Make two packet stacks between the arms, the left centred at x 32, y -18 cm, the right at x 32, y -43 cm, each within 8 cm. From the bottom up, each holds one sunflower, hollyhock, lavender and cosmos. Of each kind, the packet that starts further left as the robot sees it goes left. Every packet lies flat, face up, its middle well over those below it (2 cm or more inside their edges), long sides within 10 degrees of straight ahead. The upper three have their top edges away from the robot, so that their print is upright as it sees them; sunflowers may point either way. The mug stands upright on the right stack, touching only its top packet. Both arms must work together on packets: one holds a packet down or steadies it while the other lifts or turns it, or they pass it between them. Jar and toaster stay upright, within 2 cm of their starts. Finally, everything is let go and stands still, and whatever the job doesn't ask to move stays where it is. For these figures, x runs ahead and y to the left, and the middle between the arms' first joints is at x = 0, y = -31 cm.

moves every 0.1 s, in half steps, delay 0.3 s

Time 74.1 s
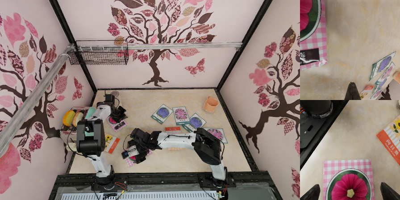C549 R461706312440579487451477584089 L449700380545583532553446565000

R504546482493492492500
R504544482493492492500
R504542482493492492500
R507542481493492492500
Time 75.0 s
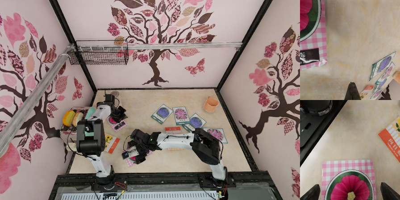C549 R461708312440579487451476584089 L449700380545583532553446565000

R505528485494494495500
R504524487494494495500
R504524487494494495500
R504524487494494495500
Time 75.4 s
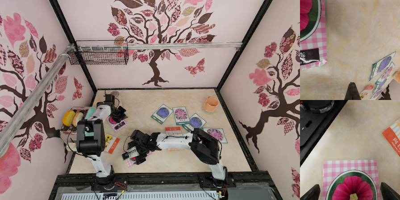C549 R461710312441579486450478584089 L449700380545583532553446565000

R504524487495494496500
R503524488496494494500
R503524488496494494500
R503524488496494494500
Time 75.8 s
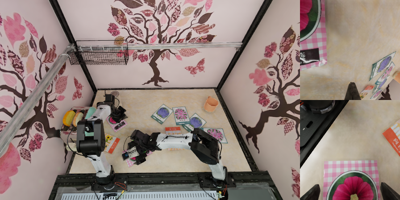C549 R461710311441579485450478584089 L449700380545583532553446565000

R503524488495496493500
R503524488494496495500
R503520488495496496500
R503512490497496496500
R503510490
R503510493
R503510493
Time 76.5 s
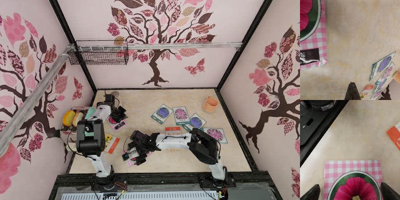C549 R461712311442580484449479583089 L449700380545583532553446565000

R503510493
R503510493
R503510493
R503510493
R503510493
R503510495
R502506496
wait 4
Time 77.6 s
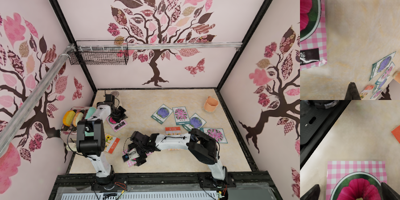C549 R462713310443580483448481583089 L449700380545583532553446565000

R497496501
R497496501
R497496501
R497496501
R497496501
R497506501
R496516498
R492518507
R487516518
R476506537500516504500
R466496552500532504500
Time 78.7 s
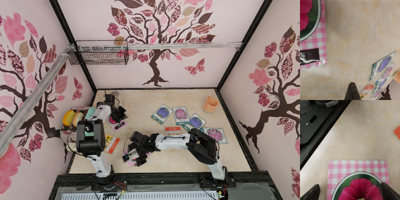C549 R462715310444581482447482583089 L449700380545583532553446565000

R466494561501546503500
R467492573502556501500
R474492578502560501500
R477492580503562504500
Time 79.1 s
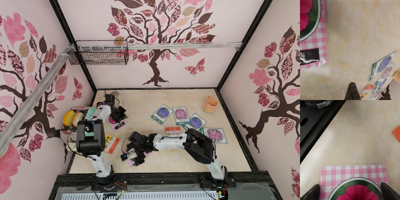C549 R458716311443580484451482585089 L449700380545583532553446565000

R482494580503562504500
R485494582503564504500
R488492585505564504500
R492490587505566504500
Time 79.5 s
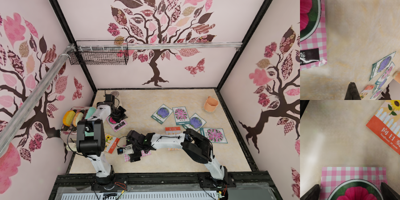C549 R454715319441581497472483594089 L449700380545583532553446565000

R496490587505566504500
R501490589505566504500
R510494589505566504500
R517496588503566504500
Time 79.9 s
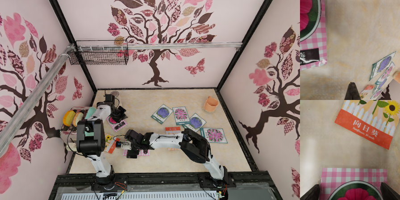C549 R452715327443581512497483598089 L449700380545583532553446565000

R526498585504566502500
R528498585504566502500
R532496582504566502500
R537496580504566502500
